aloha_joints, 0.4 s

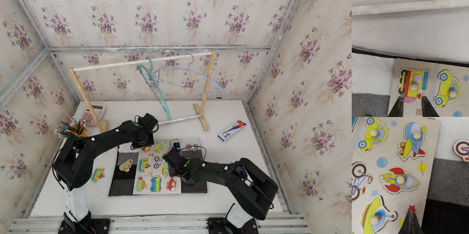R joints 49 91 43 -15 18 34, 262 -79 39, 53 14 -84, 20 -98 -4, 0. L joints -36 112 82 -42 -14 -43, 378 88 68, 38 3 -92, 16 -99 3, 25. Camera -134 -65 875, 65 -1 -76, -1 -100 1
[-0.625, 1.954, 1.434, -0.738, -0.248, -0.747, 0.28, 0.860, 1.582, 0.755, -0.261, 0.313, 0.601, 0.00]

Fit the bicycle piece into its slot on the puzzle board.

[-0.734, 1.676, 1.126, -0.574, -0.279, -0.649, 0.14, 0.806, 1.503, 0.866, -0.413, 0.308, 0.648, 0.16]
